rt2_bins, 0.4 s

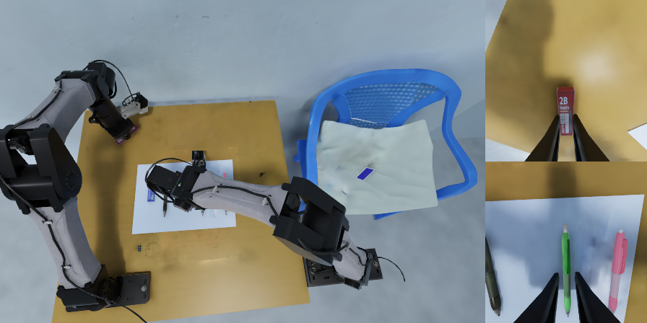R 242 67 15, 27 -3 -96, -4 -100 2, 25. L 453 307 14, -1 0 -100, -72 -69 0, 19. Camera 59 -4 729, 36 -8 -93, -9 -99 5

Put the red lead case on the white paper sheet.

0 129 125 153 128 128 128 184 123 124 154 128 130 131 227
